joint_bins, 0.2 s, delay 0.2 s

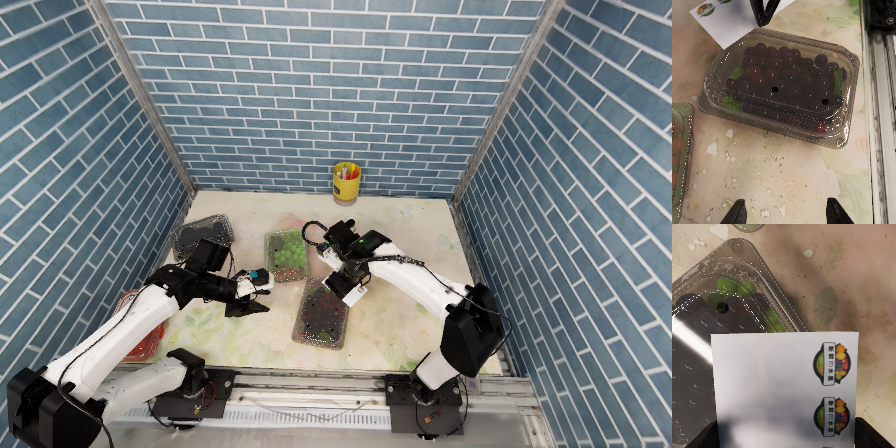R joints 42 90 75 -61 -1 -6, 242 -85 145, 16 16 -97, 74 -67 1, 72. L joints -21 58 46 -51 40 50, 168 123 176, 9 -73 -68, -99 -14 1, 44. Camera -135 -52 866, 64 -1 -77, 2 -100 3

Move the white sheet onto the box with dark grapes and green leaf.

137 131 122 138 126 124 192 128 128 128 128 128 128 119
